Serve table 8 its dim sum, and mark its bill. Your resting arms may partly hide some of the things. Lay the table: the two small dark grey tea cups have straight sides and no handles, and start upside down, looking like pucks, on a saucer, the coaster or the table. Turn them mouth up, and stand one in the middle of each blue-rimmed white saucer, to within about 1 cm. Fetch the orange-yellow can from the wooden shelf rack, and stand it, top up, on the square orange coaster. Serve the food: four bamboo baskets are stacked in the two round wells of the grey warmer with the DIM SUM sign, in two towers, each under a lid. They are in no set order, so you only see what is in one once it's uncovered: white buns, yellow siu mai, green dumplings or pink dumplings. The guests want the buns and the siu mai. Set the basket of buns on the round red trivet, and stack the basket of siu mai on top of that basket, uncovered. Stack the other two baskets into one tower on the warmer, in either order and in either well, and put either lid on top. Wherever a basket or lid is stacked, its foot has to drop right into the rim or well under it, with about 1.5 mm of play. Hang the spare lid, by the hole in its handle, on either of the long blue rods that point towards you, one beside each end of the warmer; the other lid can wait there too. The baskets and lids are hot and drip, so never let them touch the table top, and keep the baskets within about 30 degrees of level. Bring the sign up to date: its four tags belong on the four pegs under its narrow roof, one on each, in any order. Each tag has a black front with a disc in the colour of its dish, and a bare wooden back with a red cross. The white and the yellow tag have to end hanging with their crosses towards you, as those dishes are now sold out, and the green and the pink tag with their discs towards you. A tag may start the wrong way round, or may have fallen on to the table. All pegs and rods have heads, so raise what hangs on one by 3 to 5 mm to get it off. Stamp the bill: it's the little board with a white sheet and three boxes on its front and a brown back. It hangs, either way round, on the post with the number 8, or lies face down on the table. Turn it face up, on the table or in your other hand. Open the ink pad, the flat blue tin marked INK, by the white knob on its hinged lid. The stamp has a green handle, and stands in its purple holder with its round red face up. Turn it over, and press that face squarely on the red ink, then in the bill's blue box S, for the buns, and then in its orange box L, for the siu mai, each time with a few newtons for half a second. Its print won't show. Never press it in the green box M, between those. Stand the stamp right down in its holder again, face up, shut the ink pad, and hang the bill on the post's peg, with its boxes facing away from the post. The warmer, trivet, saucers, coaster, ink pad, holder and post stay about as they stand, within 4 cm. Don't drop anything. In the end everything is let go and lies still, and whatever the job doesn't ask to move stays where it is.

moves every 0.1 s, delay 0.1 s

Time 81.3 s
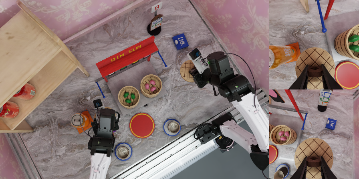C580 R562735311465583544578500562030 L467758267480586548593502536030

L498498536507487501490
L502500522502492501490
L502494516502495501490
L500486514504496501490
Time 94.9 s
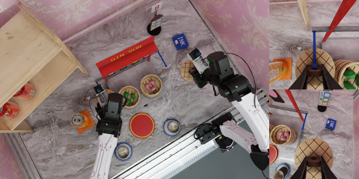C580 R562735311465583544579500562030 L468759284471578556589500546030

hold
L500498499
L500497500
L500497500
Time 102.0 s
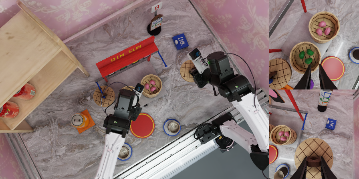C580 R562735311465583544579500562030 L500751279523587543586503449019

L509511496496503499500
L509511496496503499500
L509511496496503499500
L508510496496502499500
L505507497497501499500
L502503497
L501501498
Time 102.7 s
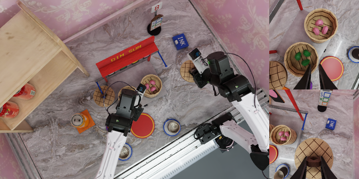C580 R562735311465583544579500562030 L502754278524588541585501447019

L501501498
L500501498
L500501498
L500501498
L500501498
L500501498
L500501498
L500501498
L500501498
L500501498
hold
L501512502500507499500
L503523505500515499500
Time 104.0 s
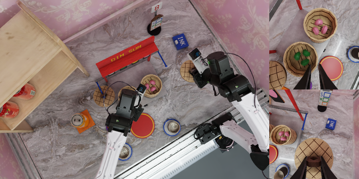C580 R562735311465583544579500562030 L503754278525588540584500446019

L504528507500515500500
L504527509501513500500
L505517509503508500500
L506509509504506499500
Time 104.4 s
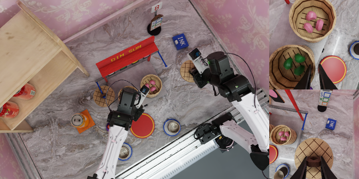C580 R562735311465583544579500562030 L505763278530589533577498436019

L504504509504503499500
L501503507503502499500
L499502504502501500481
L498502503501501500481
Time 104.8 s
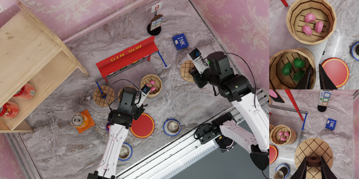C580 R562735311465583544579500562030 L506764280531588535576499435007

L498502502501501500494
L498502502500501500494
L498482503502501500494
L498461504504501499494
L500437502504503499494
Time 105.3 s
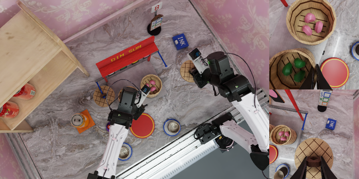C580 R562735311465583544579500562030 L506762279531589534576499435007

L501418500505505499494
L520429510503504500494
L538450518500503501494
L555477524498502501494
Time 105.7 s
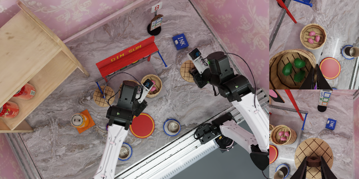C580 R562735311465583544579500562030 L511738285534585539573502432007

L561503526494501502494
L542522518493499503494
L523524514496497503494
L504517507499496502494
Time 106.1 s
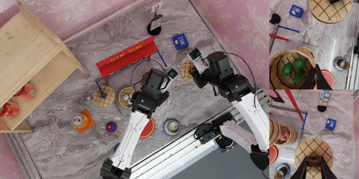C580 R562735311465583544579500562030 L532744291535588531569497428007

L497507508502496501494
L495505509504497501494
L495504509505498501494
L496499510505498500494
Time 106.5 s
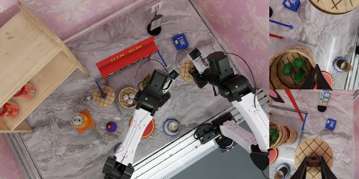C580 R562735311465583544579500562030 L531751290533590528571496429007

L496492511506498500494
L497487511507498499494
L497487510507498499494
L497488510506498499494
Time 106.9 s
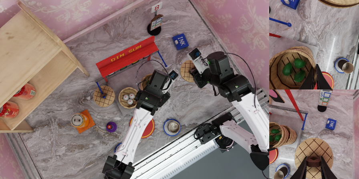C580 R562735311465583544579500562030 L531751291533590528571496429007

L496487509506498500494
L496486509506498500494
L496486509506498500494
L496486509506498499494
L496485509506498499494
L496486509506498499494
L496486509506498499494
L496486508506499499494
L497486508506499500494
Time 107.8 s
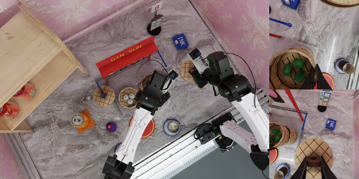C580 R562735311465583544579500562030 L531752291533590529571497430007

L497486508505499500494
L496486508505499500494
L496486508506499500494
L496486508505499500494
L496486508505499500494
L496486508505498500494
L496487508505499500494
L496486508505499500494
L496486508506499500494
L496487508505499500494
L496487508505499500494
L496488508506498499494
L496489508505499499494
L496489508505499500494
L497486508506499499494
L497486508506499499494
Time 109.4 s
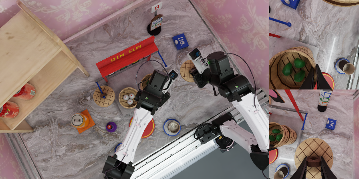C580 R562735311465583544579500562030 L531752291533590529571496430007

L497487508506499499494
L497487508506499500494
L497487507505499500494
L496486508506499500494
L496486508506498500494
L496486508506499499494
L496486508505499499494
L496486508505498499494
L497486507505499499494
L497486507505499500494
L497486507505499500494
L497486507505499499494
L496486508505499499494
L496486508506499499494
L497486507505499500494
L497486507505499500494
L497486507505499499494
L496486508505499499494
L496486508505499500494
L497486507505499500494
L497486507505499499494
L496486508506499499494
L496481509507498499494
L496477511509498499494
L496474512510498499494
L496472513511498499494
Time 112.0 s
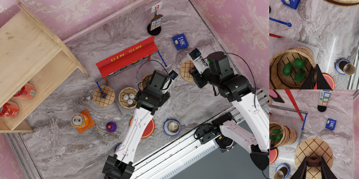C580 R562735311465583544579500562030 L531752291533590529571497430007

L496472511510498499494
L496473510510498499494
L495473510509498499494
L495473510509498499494
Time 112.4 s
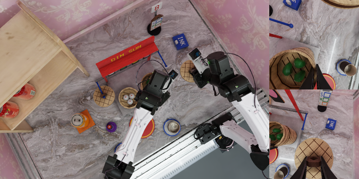C580 R562735311465583544579500562030 L531752292532590531571498430007

L495473509509498499494
L496473509509499499494
L496473509509499498494
L496473509509499498494
L496473509508499498494
L497473508508499498494
L497473508508499498494
L497473508508499498494
L497473508508499498494
L497473508508499498494
L497474508508499499494
L497478507507499499494
L497486506505499499494
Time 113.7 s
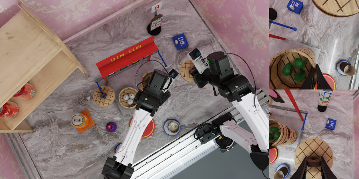C580 R562735311465583544579500562030 L531747293534587535572501430007

L497496504
L497500504
L497501503
L497501503
L497501503
L497501503
L497501503
L497501503
L496506504501499502494
L494511505500498503494
L495514505500498503494
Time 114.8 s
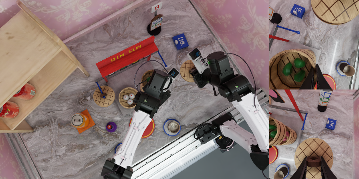C580 R562735311465583544579500562030 L531745294534587537572502431007

L495518504
L496517503
L496515502
L497510503
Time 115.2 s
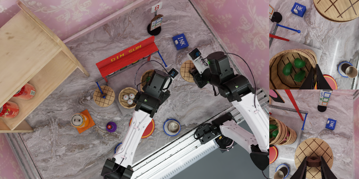C580 R562735311465583544579500562030 L531747294532587537572503431007

L497510503
L497510502
L497510502
L497510502
L497510502
L497510502
L497510502
L497511502
L497510501
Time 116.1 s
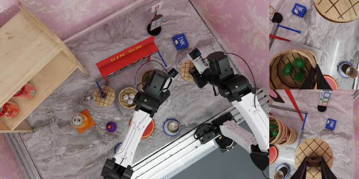C580 R562735311465583544579500562030 L531747295532587538572503431007

L497510501
L498509501
L498508501
L498508501
L498508501
L498508500
L498508501
L498508501
L498508500
L498508500
L498508500
L498508501
L498508501
L498506500
L498505500
L499507500
L499509500
L499509500
L499509500
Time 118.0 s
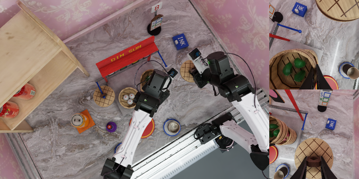C580 R562735311465583544579500562030 L530748295532587538573503431007

L499506501
L499506501
L499506500
L499506501
L499506500
L499506500
L499505500
L499506500
L499506500
L499506500
L499505500
L499505500
L499505500
L499505500
L499505500
L499505500
L499505500
L499505500
L499505500
L499505500
L499505500
L499505500
L500504500
